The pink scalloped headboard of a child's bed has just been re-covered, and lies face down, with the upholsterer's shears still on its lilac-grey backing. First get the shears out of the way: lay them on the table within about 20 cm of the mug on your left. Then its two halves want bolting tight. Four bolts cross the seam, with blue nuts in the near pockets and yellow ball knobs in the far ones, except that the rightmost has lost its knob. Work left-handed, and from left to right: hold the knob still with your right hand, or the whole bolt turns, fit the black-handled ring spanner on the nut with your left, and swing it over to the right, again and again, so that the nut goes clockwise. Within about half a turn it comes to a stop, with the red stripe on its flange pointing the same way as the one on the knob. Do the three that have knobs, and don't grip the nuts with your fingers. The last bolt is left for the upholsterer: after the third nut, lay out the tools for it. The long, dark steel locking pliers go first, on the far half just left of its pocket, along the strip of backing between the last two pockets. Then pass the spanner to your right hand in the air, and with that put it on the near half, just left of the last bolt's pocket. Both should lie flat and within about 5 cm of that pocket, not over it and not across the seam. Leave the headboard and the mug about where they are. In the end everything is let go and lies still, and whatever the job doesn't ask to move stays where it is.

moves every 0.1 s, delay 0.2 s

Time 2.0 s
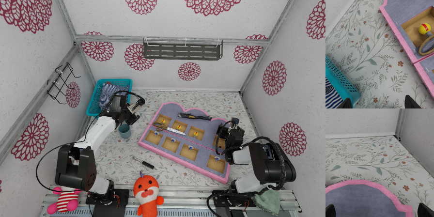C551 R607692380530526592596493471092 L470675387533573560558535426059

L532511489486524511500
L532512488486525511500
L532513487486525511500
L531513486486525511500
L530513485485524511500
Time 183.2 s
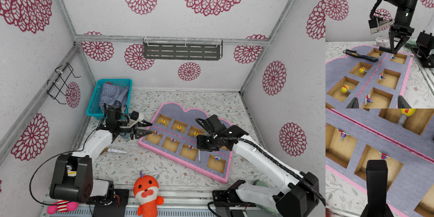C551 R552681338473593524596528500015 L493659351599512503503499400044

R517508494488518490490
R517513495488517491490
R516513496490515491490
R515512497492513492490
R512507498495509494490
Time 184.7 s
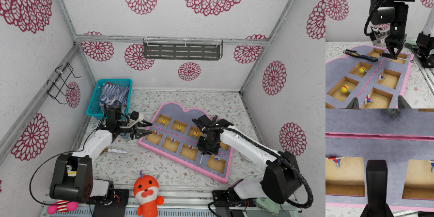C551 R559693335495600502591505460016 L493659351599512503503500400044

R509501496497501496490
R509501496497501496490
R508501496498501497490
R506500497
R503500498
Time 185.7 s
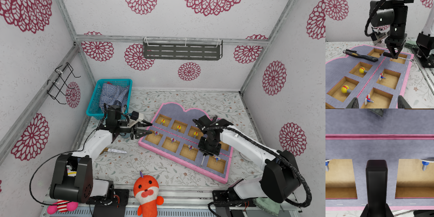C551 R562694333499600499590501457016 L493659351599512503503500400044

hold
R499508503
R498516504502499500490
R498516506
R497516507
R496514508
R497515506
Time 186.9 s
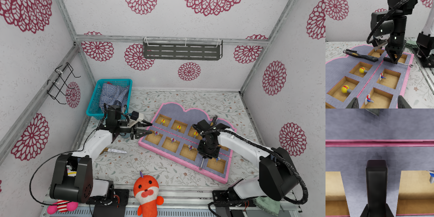C551 R563702333500600499590500457016 L493659352599513503503500400044

R498510503
R497506504
R496504504
R497503503
R497503503
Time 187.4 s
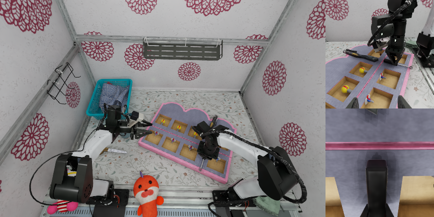C551 R563705333500600499590500457016 L493659352599513503503500400044

R498503502
R498502502
R499501501
hold
hold
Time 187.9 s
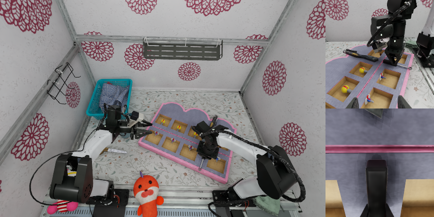C551 R562705334500600500591500458016 L493659352599513503503500400044

hold
R500500500500500500525
R500500500500500500525
R500500500500500500521
hold
hold
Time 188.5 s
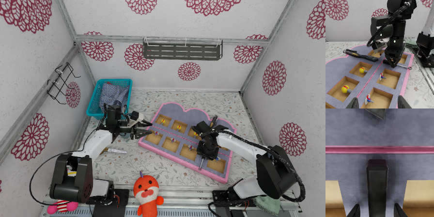C551 R562705334499600500591500458039 L493659352599513503503500400044

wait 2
R502500497498500499500
R504500493496500498500
R506485489495500497500
R508470486493499496500
R512451490495496498500
R516439495498494499500
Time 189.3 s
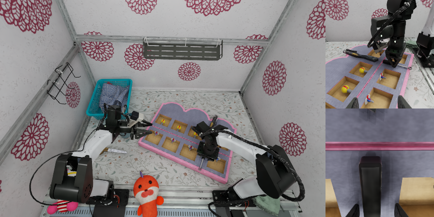C551 R563705332502600496591497458040 L493659352599513503503500400044

R530440502501497501500
R541446508502500502500
R543458507501502501500
R536466504501500500500
R520478499
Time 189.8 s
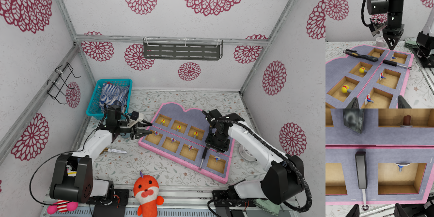C551 R575683337500600499589500455040 L493659352599513503503500400044

R509485496500496500500
R502490496501497501500
R500491498
R500491500
R500491500
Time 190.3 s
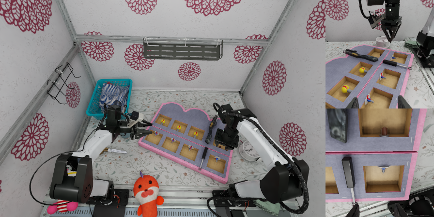C551 R580680336500600497591498457040 L493659352599513503503500400044

R500492500
R499495500
R499498500
hold
hold
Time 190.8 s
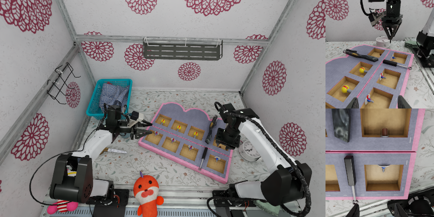C551 R580678336500600500591500458040 L493659352599513503503500400044

hold
hold
hold
hold
hold
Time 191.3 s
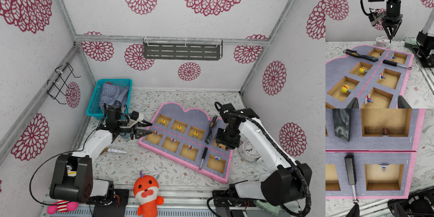C551 R580678336499600500591500458040 L493659352599513503503500400044

hold
hold
hold
hold
hold
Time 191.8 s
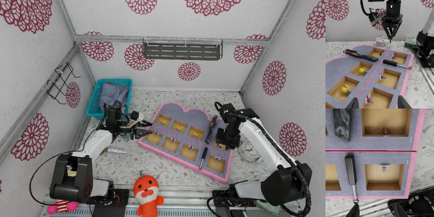C551 R580678336499600500591501458040 L493659352599513503503500400044

hold
hold
hold
hold
hold
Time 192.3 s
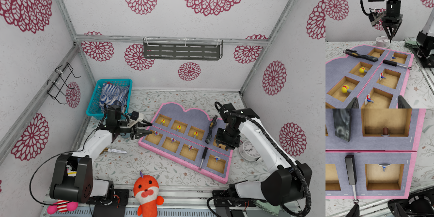C551 R580678336499600500591501458040 L493659352599513503503500400044

done
